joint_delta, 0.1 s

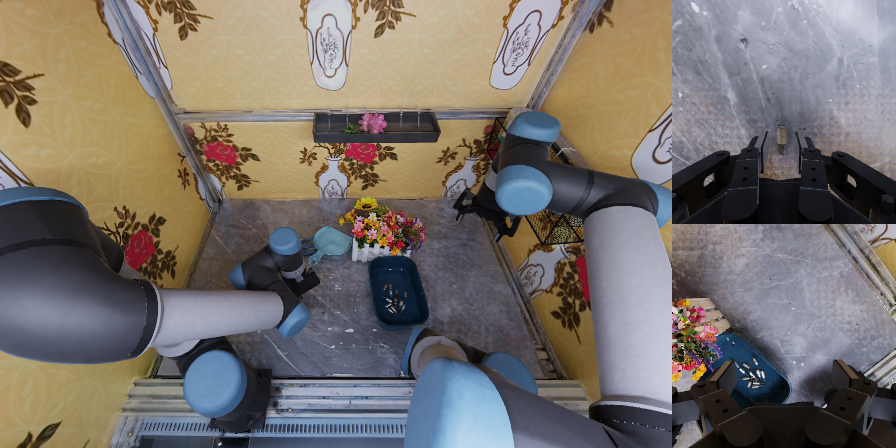R joints -205 -116 116 -89 -91 17, 329 -310 317, -1 -1 -100, -67 -74 1, 85. L joints -228 -94 149 -145 -90 98, 297 178 35, 0 0 -100, -56 83 0, 25. Camera -120 36 880, 64 2 -77, 1 -100 -2

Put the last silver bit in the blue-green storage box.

L498527509465500499501
